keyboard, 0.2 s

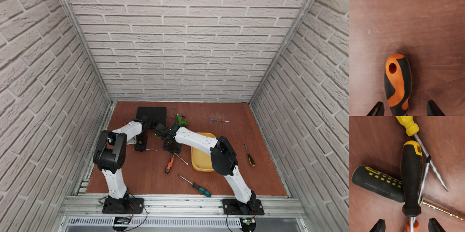R -2 826 410, 2 99 15, 97 2 -23, 48. L -200 865 447, -13 99 1, 3 0 100, 43. Camera 891, 1 77 63, 100 -1 0

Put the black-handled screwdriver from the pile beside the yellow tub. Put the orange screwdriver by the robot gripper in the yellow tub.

R> f2 x10 L> f1 s1 x7
